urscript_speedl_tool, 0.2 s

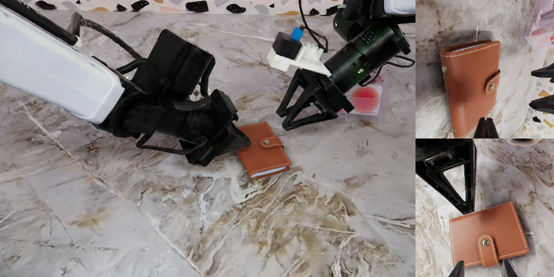R 128 441 445, -71 67 -21, -9 21 97, 33. L 53 462 409, 72 65 25, 61 -76 23, 0. Camera 517, -1 74 67, 100 1 0

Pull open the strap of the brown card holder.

speedl(in_tool([0.008, 0.014, 0.026, 0.01, -0.08, -0.69]), a=5) # right
rq_move(147) # right
speedl(in_tool([-0.001, 0.001, -0.003, 0.00, 0.00, 0.00]), a=5) # left
rq_move(255) # left
